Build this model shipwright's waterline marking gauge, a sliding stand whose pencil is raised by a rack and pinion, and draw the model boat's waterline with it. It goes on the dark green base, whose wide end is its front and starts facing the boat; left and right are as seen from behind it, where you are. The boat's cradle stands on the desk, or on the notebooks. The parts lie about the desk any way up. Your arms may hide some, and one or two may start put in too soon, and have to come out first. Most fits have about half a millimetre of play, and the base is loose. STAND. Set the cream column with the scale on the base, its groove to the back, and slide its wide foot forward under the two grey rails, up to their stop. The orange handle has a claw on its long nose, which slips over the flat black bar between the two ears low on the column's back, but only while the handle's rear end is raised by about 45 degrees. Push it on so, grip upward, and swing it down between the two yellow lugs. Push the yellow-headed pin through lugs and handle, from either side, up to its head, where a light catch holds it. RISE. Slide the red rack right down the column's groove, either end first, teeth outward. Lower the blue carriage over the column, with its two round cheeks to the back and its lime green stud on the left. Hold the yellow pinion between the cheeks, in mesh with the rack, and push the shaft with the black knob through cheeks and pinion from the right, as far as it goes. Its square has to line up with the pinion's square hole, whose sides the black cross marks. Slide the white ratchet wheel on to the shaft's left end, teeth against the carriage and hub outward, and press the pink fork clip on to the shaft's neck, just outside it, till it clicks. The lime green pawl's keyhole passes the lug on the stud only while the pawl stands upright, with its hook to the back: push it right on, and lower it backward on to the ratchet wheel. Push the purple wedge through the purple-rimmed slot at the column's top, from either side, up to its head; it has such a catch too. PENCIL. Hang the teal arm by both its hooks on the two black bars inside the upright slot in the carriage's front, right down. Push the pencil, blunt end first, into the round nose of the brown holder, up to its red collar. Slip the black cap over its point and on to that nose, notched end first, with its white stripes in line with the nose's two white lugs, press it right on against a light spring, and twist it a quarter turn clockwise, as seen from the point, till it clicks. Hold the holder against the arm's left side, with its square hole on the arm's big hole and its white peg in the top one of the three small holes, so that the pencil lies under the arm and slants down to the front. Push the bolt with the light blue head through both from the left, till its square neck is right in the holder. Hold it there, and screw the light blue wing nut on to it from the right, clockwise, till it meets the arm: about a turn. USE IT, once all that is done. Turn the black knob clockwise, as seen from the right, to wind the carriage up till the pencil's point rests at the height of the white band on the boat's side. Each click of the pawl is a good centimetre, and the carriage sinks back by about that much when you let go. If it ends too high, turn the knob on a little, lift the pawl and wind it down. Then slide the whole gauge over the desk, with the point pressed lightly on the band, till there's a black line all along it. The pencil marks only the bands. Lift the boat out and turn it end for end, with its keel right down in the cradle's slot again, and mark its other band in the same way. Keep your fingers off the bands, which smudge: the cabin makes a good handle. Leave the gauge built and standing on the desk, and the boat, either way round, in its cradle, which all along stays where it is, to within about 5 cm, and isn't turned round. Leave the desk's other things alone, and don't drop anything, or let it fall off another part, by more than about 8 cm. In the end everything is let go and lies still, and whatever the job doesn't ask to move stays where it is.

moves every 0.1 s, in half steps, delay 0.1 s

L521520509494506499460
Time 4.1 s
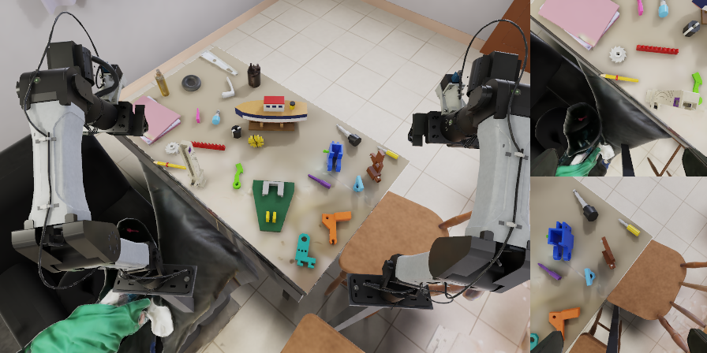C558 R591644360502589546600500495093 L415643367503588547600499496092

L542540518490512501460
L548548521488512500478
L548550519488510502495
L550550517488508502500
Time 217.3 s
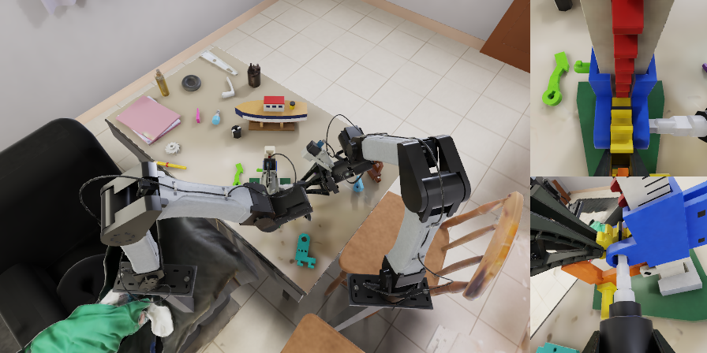C558 R520696357412543481501544590036 L499693352502567574600500498014

R477496491494502499490 L503502496
R477496489494502499490 L503502496
R479496489 L503502496
R479496489494504497490 L503502496
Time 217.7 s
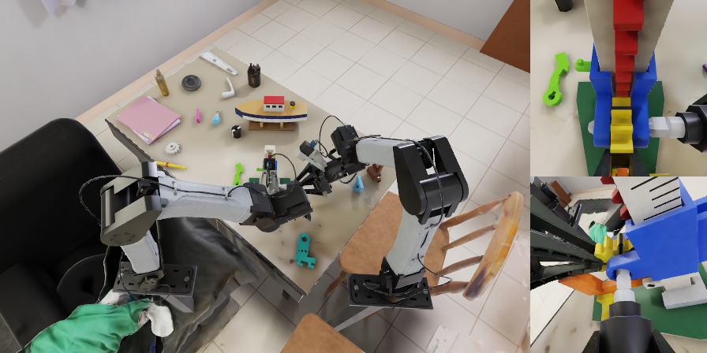C558 R515696357411542480501545589036 L499693352501567574600500498014

R479498491 L503502496
R483498492 L504500499
R487498490 L505500497
R491498491 L506500497
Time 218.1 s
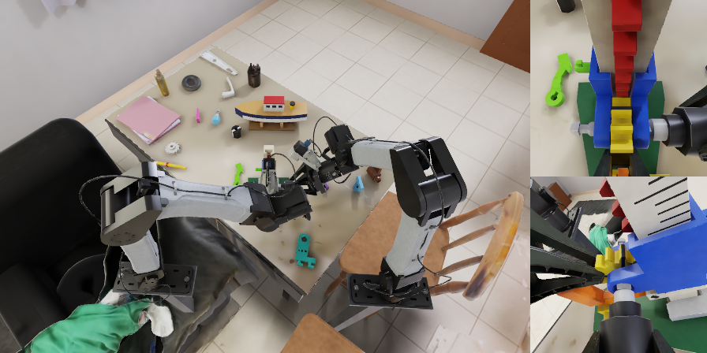C558 R512695357411542480502546589036 L498693353501567574600501499014

R489498490 L505502497
R489500492 L505500497
R485500492 L505500497
R487500492 L506502497
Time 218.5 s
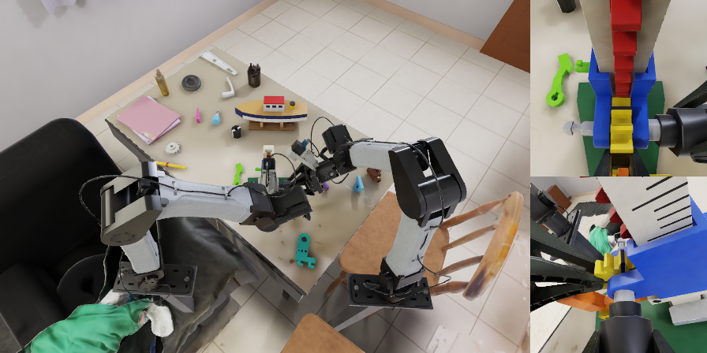C558 R510695357411542481503547588036 L498693353500567574600501499014

R491500491 L508500497
R497500492 L508500497
R501500492 L506500499
R503498494 L504500499
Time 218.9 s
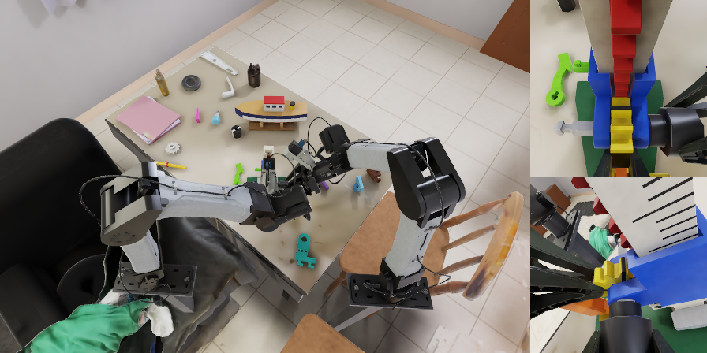C558 R508695356412542481503547588036 L498694353501567574600501499014

R503500494 L504500499
R501500494 L504500499
R501500494
R501500496
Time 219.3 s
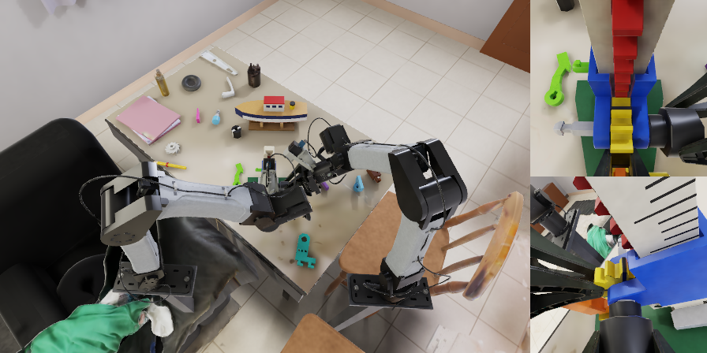C558 R509695356412543481504546589036 L499694352501568574600500498014

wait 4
R502500498503498505490
R504500501505496509490
R502498500507496507490
R502498498509496505490
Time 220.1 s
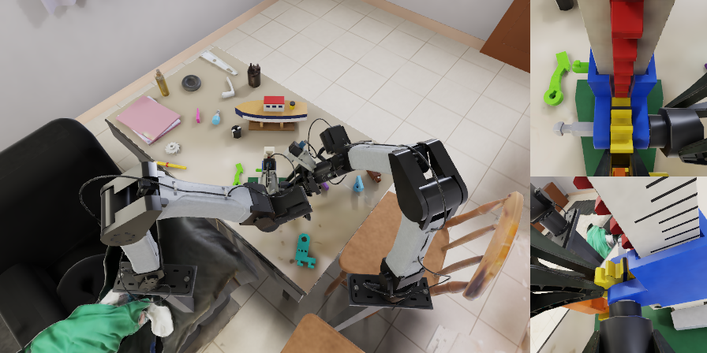C558 R509696356412543482503545589036 L499694352501568574600500498014

R500498498509498505490
R500498498511498506490
R500498498506498503490
R498498498502496502490
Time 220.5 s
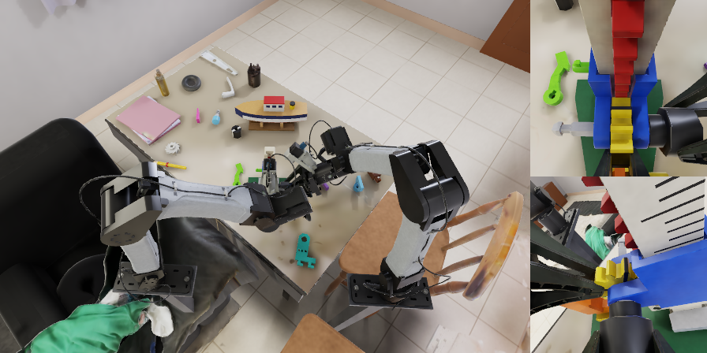C558 R509696356411542483503542591036 L499694352501568574600500498014

R498498498490496503490
R498498500479498503490
R494496503489498505490
R489496505499496508490 L497498504
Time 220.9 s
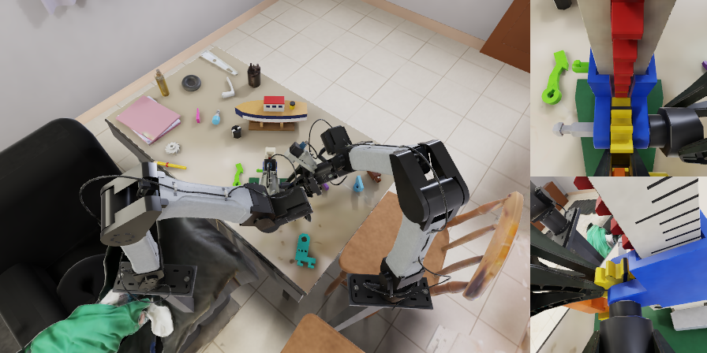C558 R509696355412543481503545589036 L499694352502568573600500497014

R490498503499496506490 L497498504
R490498503499498506490 L497498504
R490498503499498506490
R492500501497498506490
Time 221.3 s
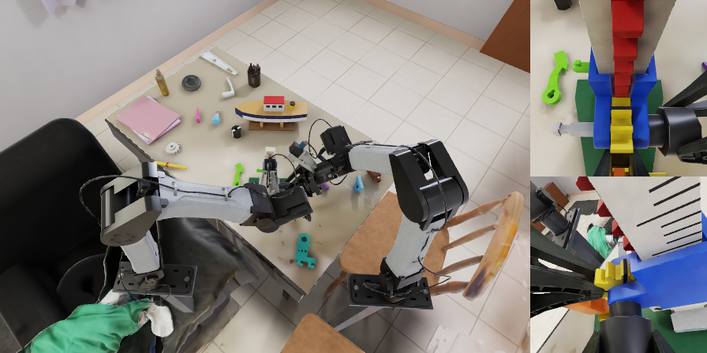C558 R509695356411543482503544590036 L499694352502568574600500498014

R492500499495498505490
R492500499495498503490
R494500499497498504490
R494500499
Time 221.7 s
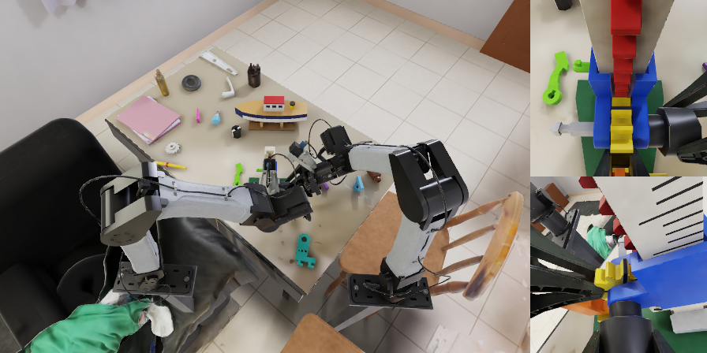C558 R509695356411542482503545589036 L499694352502568574600500498014

R494500499
R496498499
R496498499
R496498499
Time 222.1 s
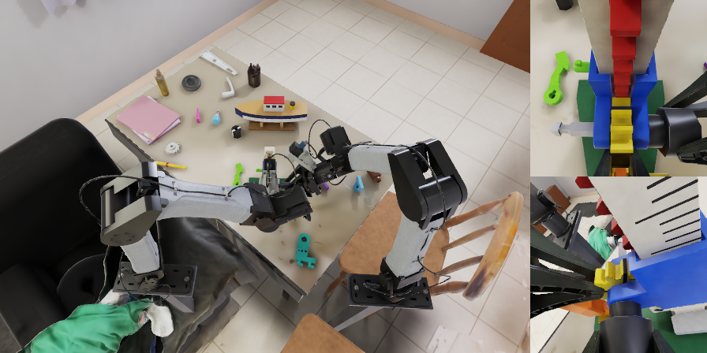C558 R509696356411541481502546589036 L499694352501568573600500498014

R496498501
R496498501
R496498501
R496498499
R496498501
R496498499
R496498501 L502500500500500498514
R496498501 L502500500500500498514
R496498499 L500500500500500500511
L492504499
L492504499
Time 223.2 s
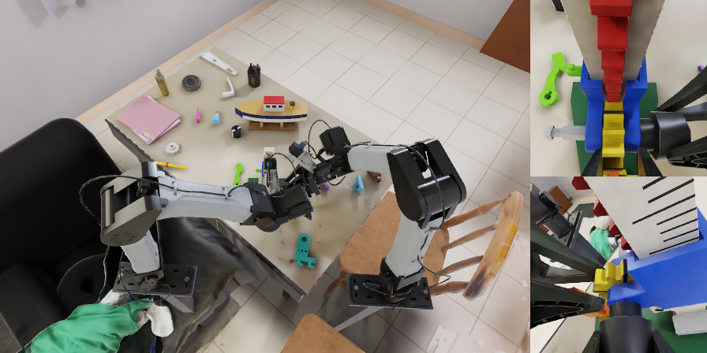C558 R508696355411541480502546589036 L500693352503567574600498498026

L494504499
L494504497
R501498504 L496504497
R501498504 L493486481
R501498504 L489468462497500504500
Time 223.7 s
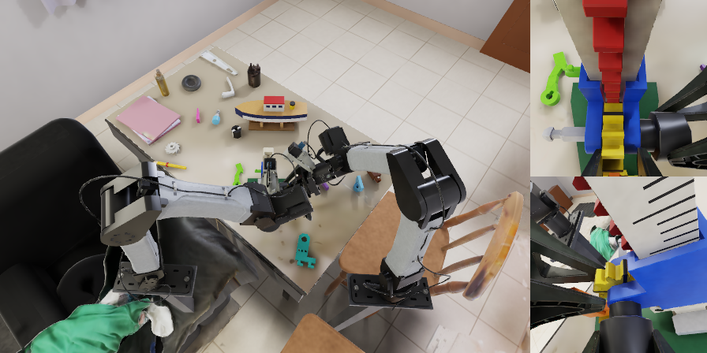C558 R508696355411541480501546589036 L498693352501568573600501498026

R501498504 L478446471497498506540
R501498504 L469426488499496504540
R501498504 L441416516499494510536
R501498504 L419416529496494518518
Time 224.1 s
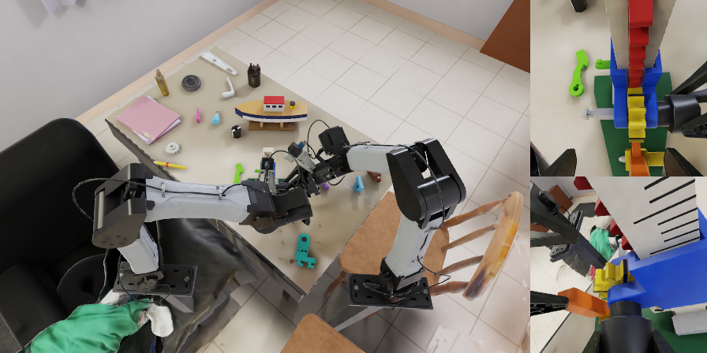C558 R508696355411541480501546589036 L492684348494570571599510498075

L400418537493494523509
L399422532490498527500
L405430533485500524500
L414438539481500520500
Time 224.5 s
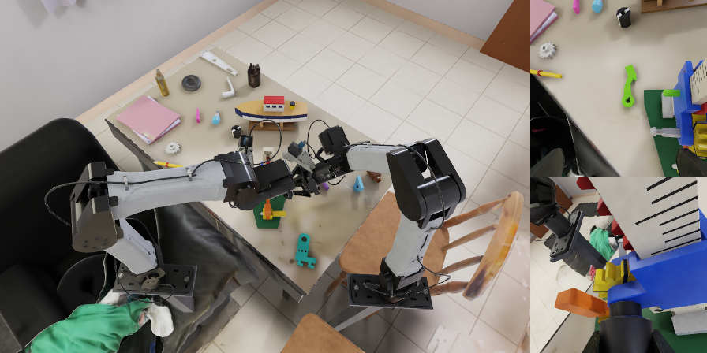C558 R508695355411541480501546589036 L474671354479572566597525504083

L438452552483504508500
L461464563484506500500
L475474563484510498500
L481476566488512496500
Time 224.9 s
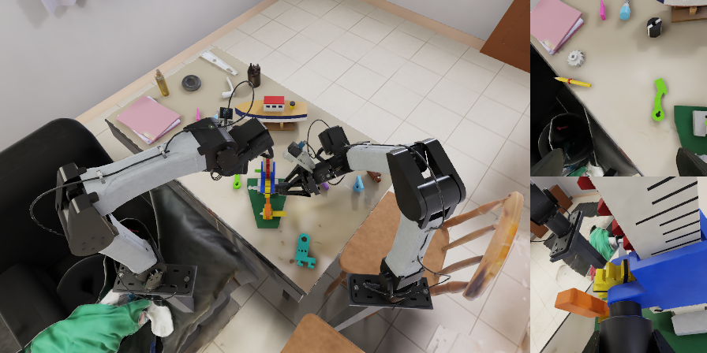C558 R508695355411541480501546589036 L465662365476576560597524507084

L482482568490514497500
L482486570490514497500
L491496549490514501500
L487494549492514501500
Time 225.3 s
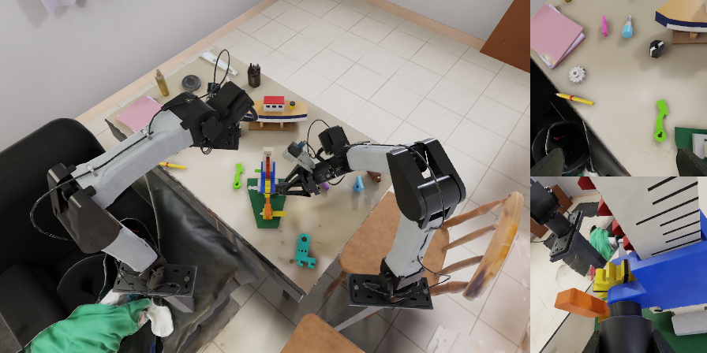C558 R508695355411541480501546589036 L460657376481578559598520506084

L482488556496514499500
L472480569501512496500
L481488550498514498500
L479488548498514500500
